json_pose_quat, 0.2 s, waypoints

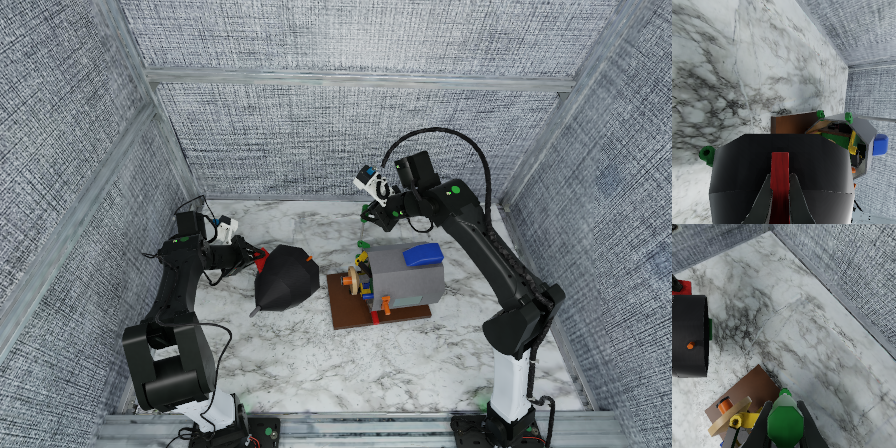R 432 -2 293, 41 58 -70, 82 -58 0, 18. L 378 272 187, 44 -67 -59, 10 -62 78, 11. Camera -92 98 900, 63 -3 -78, -1 -100 3
{"right": {"position": [0.432, -0.002, 0.293], "rotation": [0.175, -0.820, -0.424, -0.342], "gripper": 0.018}, "left": {"position": [0.378, 0.272, 0.187], "rotation": [0.410, 0.881, 0.143, 0.186], "gripper": 0.011}}

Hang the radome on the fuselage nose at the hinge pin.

{"right": {"rotation": [0.175, -0.820, -0.425, -0.341], "gripper": 0.005}, "left": {"position": [0.382, 0.252, 0.210], "rotation": [0.424, 0.870, -0.010, 0.253], "gripper": 0.000}}
